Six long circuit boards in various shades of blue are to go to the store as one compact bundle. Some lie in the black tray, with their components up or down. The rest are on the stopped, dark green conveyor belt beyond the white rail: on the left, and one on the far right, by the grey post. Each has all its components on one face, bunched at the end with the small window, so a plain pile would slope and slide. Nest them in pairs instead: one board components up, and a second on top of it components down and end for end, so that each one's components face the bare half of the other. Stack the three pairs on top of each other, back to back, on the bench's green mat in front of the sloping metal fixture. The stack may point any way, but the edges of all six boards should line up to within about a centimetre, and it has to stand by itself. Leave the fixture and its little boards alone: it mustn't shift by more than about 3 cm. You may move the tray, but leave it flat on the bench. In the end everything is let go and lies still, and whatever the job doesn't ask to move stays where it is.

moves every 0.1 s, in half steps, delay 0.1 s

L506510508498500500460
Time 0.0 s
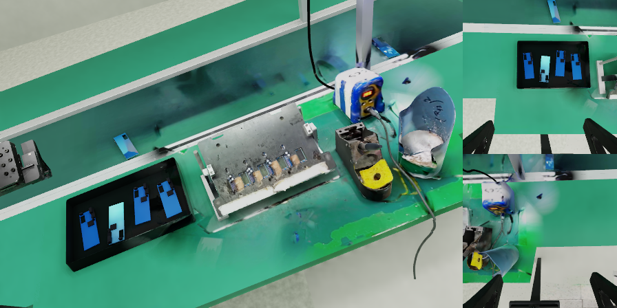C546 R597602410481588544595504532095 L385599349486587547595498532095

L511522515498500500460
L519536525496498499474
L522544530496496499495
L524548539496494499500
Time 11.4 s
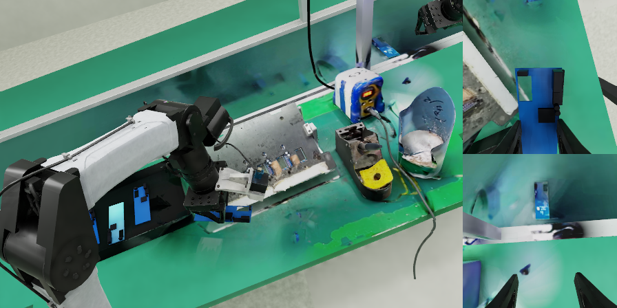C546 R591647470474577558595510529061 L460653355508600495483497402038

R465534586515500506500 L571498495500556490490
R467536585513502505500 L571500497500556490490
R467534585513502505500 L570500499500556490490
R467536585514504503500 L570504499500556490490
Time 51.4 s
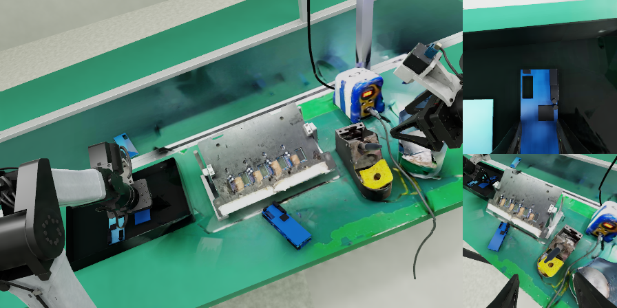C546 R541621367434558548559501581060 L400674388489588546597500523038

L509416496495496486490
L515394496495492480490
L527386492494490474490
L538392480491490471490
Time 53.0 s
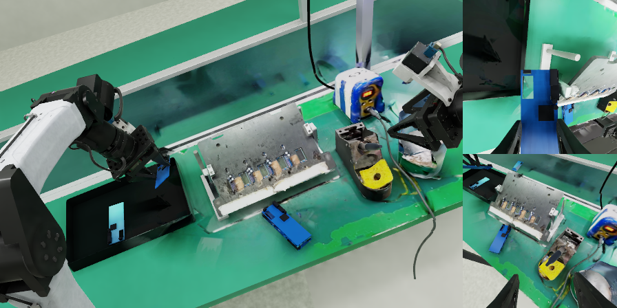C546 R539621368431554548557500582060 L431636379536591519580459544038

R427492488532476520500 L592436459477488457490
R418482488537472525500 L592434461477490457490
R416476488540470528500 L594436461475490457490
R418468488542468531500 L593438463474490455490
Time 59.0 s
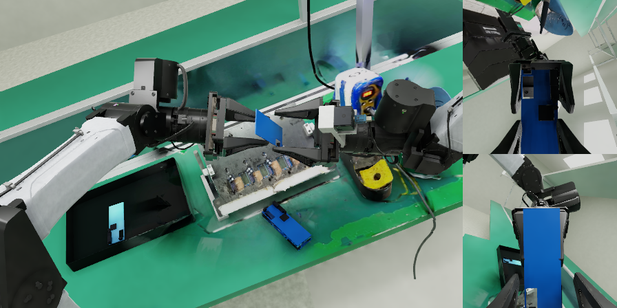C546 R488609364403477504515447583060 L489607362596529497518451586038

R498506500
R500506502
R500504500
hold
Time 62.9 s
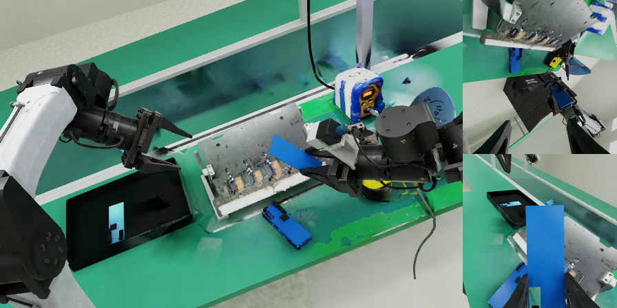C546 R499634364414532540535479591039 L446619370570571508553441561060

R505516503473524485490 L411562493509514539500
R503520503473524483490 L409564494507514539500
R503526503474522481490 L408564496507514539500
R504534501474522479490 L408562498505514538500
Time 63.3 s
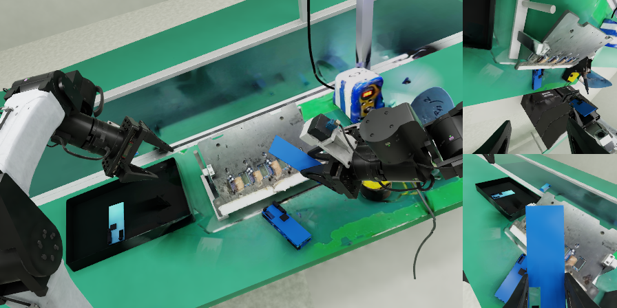C546 R500636365421543545544487589039 L433626371556582510566448555060

R504540501474522479490 L408560498505514538500
R504538499474522479490 L407558500505516538500
R504534499474524479490 L407558500505516538500
R504530499474524479490 L405558500505516538500
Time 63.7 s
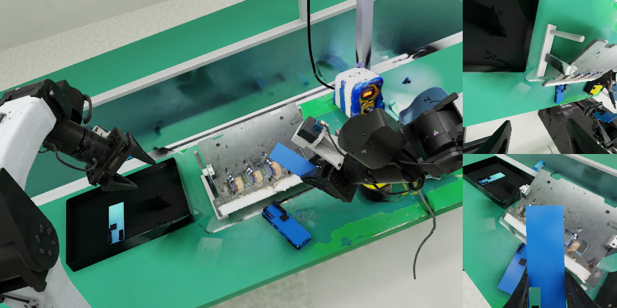C546 R501642365431556546551493586039 L420633372542590512577458549060

R504530499474524479490 L405556500503518538500
R506532499475522477490 L405556502501518537500
R508536500475522477490 L404554504501520537500
R509536498473522477490 L405556502501520537500
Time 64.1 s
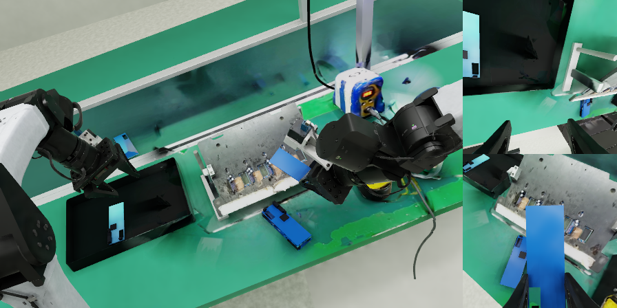C546 R501646365442568546559497580039 L407640374527595513586470542060

R509536498473522477490 L405556500499520537500
R509534498471522476490 L409560501500520535500
R510532500473522477490 L417562502500520533500
R512526501478518482490 L438550499498516526500
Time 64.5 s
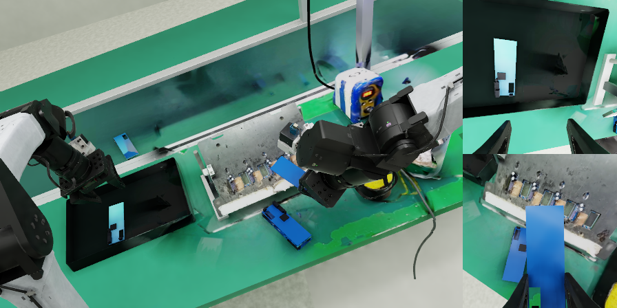C546 R500651364453578542567500574039 L394648375513598513593483534060

R513526499480516483490 L449546500498514524500
R513526499481516483490 L458540502499514520500
R506522499481516483490 L461542499498512518500
R506516499486512488490 L468534496497508514500
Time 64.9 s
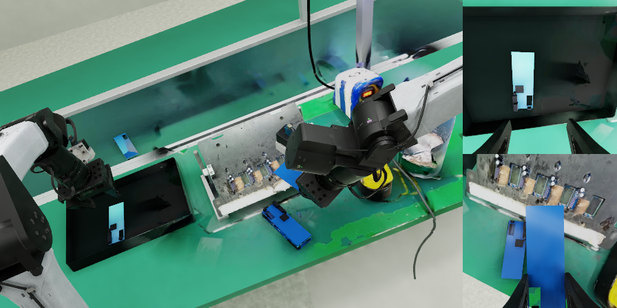C546 R501654363461583539571501570039 L390653376506599514596491528060

R508514500486510488490 L475532494497506512500
R510512500488510489490 L481530493497504512500
R506512501488510489490 L483530492498504510500
R504512501488508489490 L483526492496504509500
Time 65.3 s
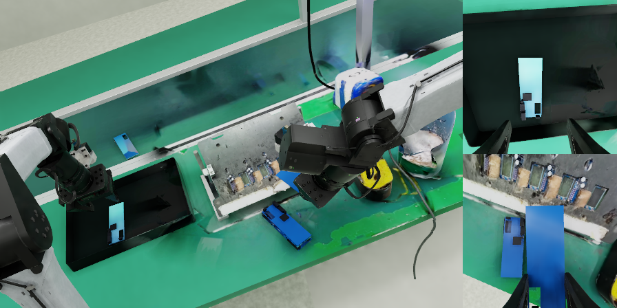C546 R502655363466587536574501567039 L387657377501599514597495525060

R506514501488508489490 L487526495496504507500
R506512501490508489490 L489526493497502505500
R506510501492506492490 L492526490495502505500
R506508501494506492490 L495522488495502503500
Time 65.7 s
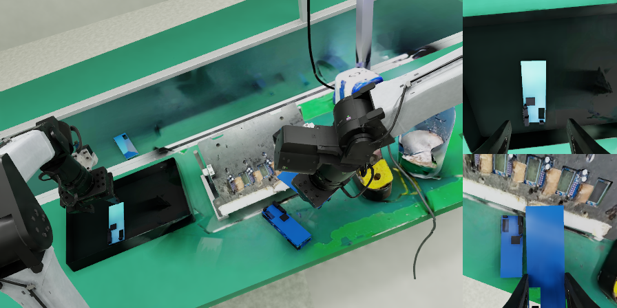C546 R502657363470589534576501564039 L386660377499599515597497524060

R504506501493506494490 L494520490495502503500
R503506503495504495490 L494518490495500503500
R503504503495504495490 L495516488493500502500
R504504501497502495490 L497514487493500502500
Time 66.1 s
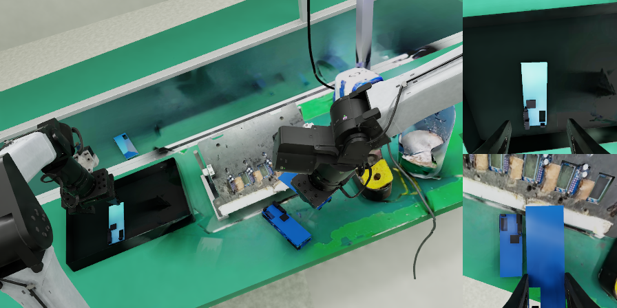C546 R502657363472590533577501563039 L386660378499599515597498523060

L497514487493500502500
L497512487494500501500
L495512486494500501500
L497510487494500501500
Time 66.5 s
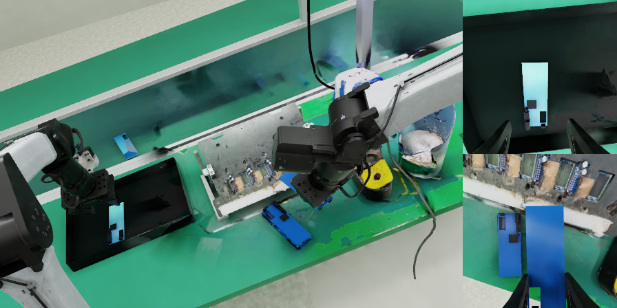C546 R502658363473591532578501563039 L386661377498599515597498523060

L498508489
L498504493
L499502496
hold
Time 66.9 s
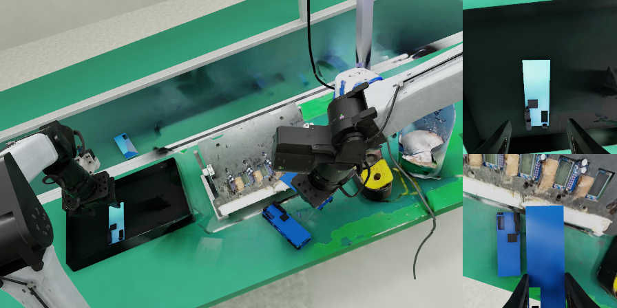C546 R503658363474591532578501563039 L385662377498599513597499523060

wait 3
R489504495
R480510489
R470518480
R465524475501500502490
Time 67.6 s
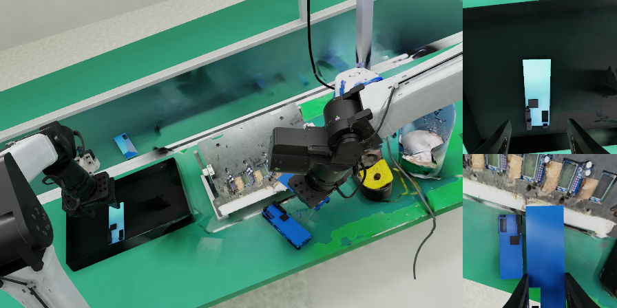C546 R500659363474591532579501562039 L385662377498599513597499523060

R457530465 L498514500
R452532460 L498526501
R460522472505500505490 L497526503
R468520480507502506490 L496532509
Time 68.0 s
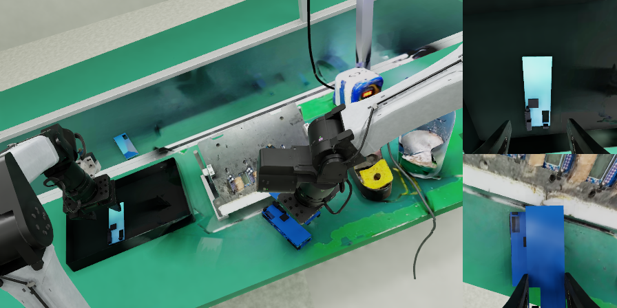C546 R495664358475592530578501563039 L385665375498599511597499523060

R475516486507502506490 L494532515
R474516488507500506490 L492536517506500501500
R480510489507500506490 L492526515506500501500
R485510492505500505490 L494520515508500502500
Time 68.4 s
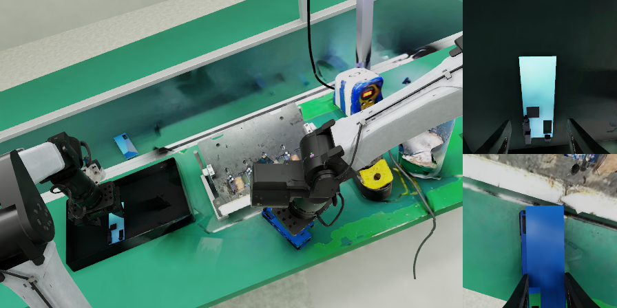C546 R492668356474591531578501562039 L385670375499600510597499523060

R487508495505500505490 L496514517508500502500
R487512495505500503490 L496514517508500502500
R491514496505500503490 L496514517506500501500
R493514494506498501490 L497516514
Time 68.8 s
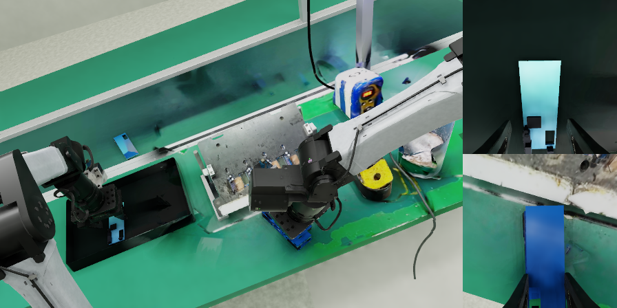C546 R491670356474591531579502561039 L385674376498599511597499524060

R493512494505498503490 L497516514
R495512495506498501490 L499512512
R499514496506498501490 L499508512
R501514496506498499490 L499506512
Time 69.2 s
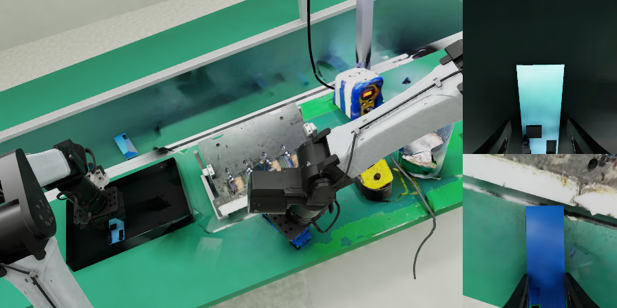C546 R489671356472591531579503561039 L385676376498599511597499524060

R503512495506498499490 L500504510
R505512495506498499490 L500504510
R507512496507498498490 L500504510
R507512496505498497490 L500504510
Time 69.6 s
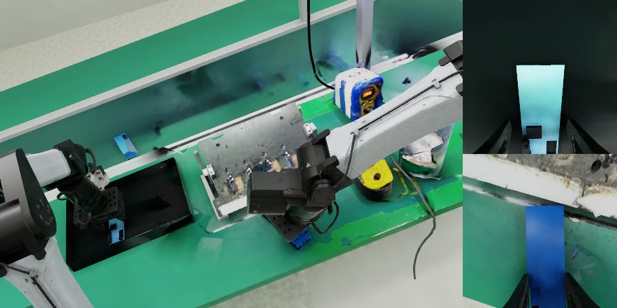C546 R488671356471590532579504561039 L385676376498599511597499524060

R509512496505498497490 L500504510
R507512496 L500504510
R507508498 L500504508
L500504508
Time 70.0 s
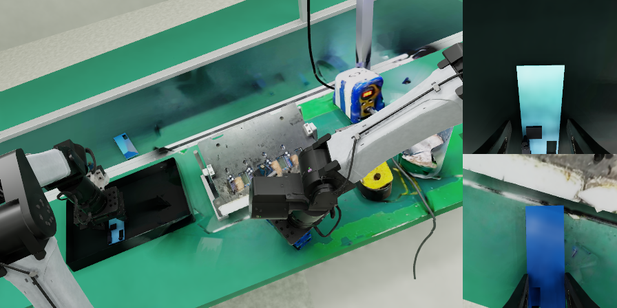C546 R490673355472590533578501562039 L385676376498599511597499524060

L500504508
L499504506
L499504504
L499504504
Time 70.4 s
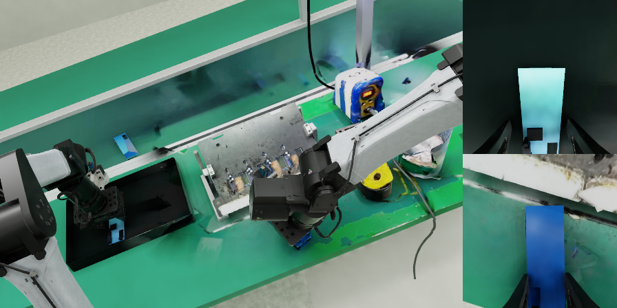C546 R490673355472590534578501562039 L384676376498599511597500524060

L501504502
L501504502
L502504500
L502504500
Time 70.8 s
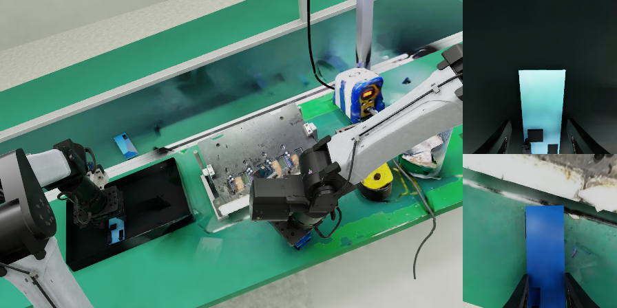C546 R490673355472590534578501562039 L384676377497599512597500524060

L502504500
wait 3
R500498500500500500522 L502504499500500500470
R500498500500500500522 L502504499500500500470
R500498500500500500516 L505498495499500498483
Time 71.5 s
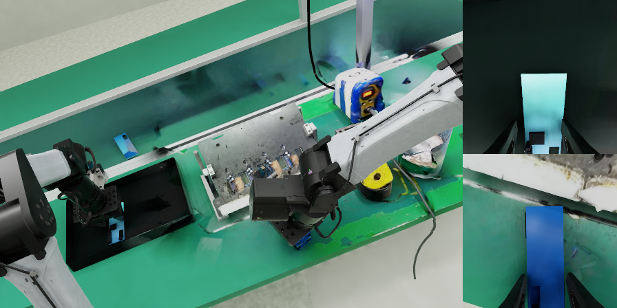C546 R490673355472590534578501562059 L383676378496599514597500524039

L504498491497500497492
L506498491497500497492
L506498491497500497492
R500486500 L506486491
R500476498 L506474491
R502454499501500502500 L508456492
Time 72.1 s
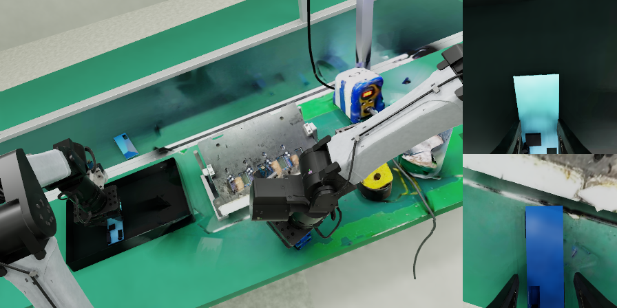C546 R490673355473590534578500562060 L383676378496599514597500524039

R499434496502498507500 L508436492
R501404494507496512500 L517410490497494497490
R506380493510494519500 L523388489500488500490
R516372492511494521500 L542380481500484500490
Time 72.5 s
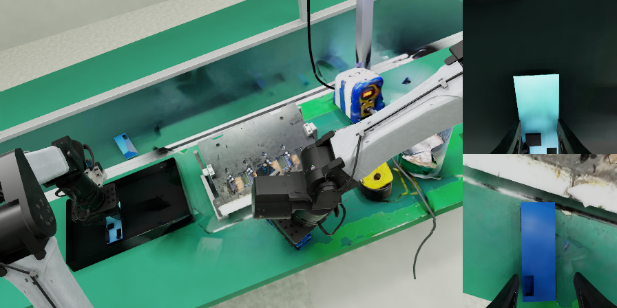C546 R492668354473590534578499563060 L384673377497599511597500525039

R532382493514492520500 L556380472502482500490
R546408497513492513500 L570396466500482500490
R550426498514492510500 L572412458498480500490
R546438499512494509500 L576430451496478501490
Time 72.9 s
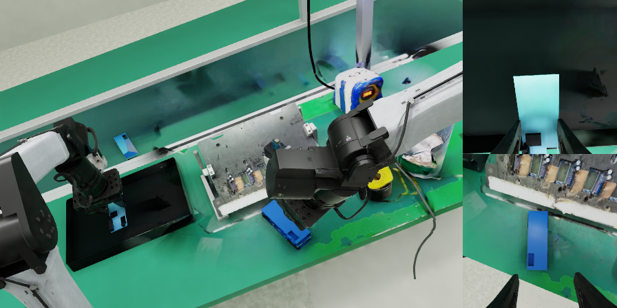C546 R497650353462584538575504566060 L394660377497599514595499531039

R542444498512494509500 L577444445494478501490
R540446497510494511500 L578452441494478501490
R537448499510494511500 L575456444495476503490
R537450499510494511500 L573458446497476503490
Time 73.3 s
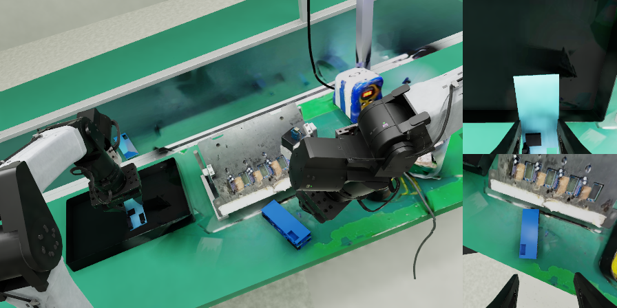C546 R504644352459582540573503568060 L408657372497599511593499536039

R535450498511494513500 L572458448499476504490
R537452499512494511500 L570460447499478504490
R537452499511494513500 L569460447499478504490
R536452503509494513500 L566462448499478504490
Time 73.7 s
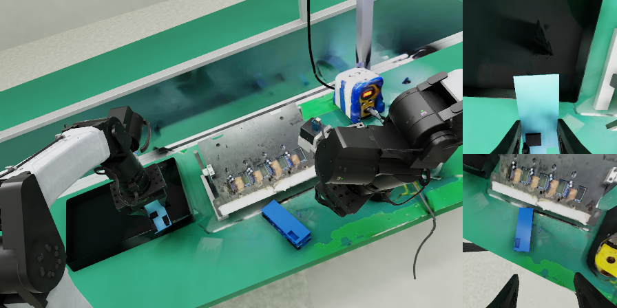C546 R510640352455579542572503570060 L421655367496599511591499541039

R538456505509494513500 L566464448497478503490
R537456507509494513500 L564464448497478503490
R537458507510494511500 L565464446499478506490
R537460509510494511500 L562460447499478506490
